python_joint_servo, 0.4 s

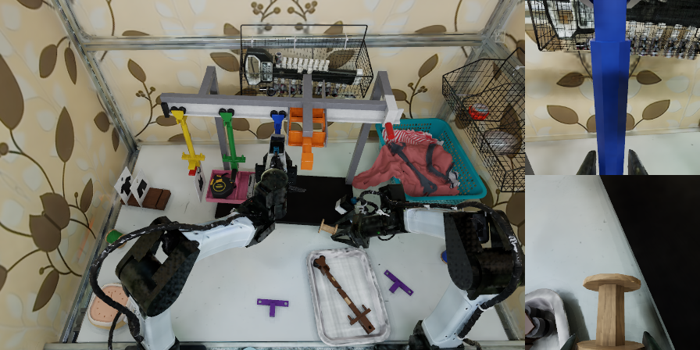R joints 3 103 49 -15 -52 -51, 328 -153 56, 17 81 -56, 92 -34 -20, 44. L joints -44 105 65 39 -40 0, 450 21 279, 100 -8 0, -8 -100 0, 22. Camera -115 49 881, 62 2 -78, 0 -100 -2
right.servo_j([0.047, 1.798, 0.853, -0.262, -0.913, -0.882])
right.gripper.move(0.044)
left.servo_j([-0.763, 1.826, 1.129, 0.682, -0.691, -0.006])
left.gripper.move(0.022)

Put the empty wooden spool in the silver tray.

right.servo_j([-0.055, 1.677, 0.807, -0.805, -0.865, -1.682])
right.gripper.move(0.000)
left.servo_j([-0.763, 1.824, 1.129, 0.682, -0.691, -0.006])
left.gripper.move(0.021)
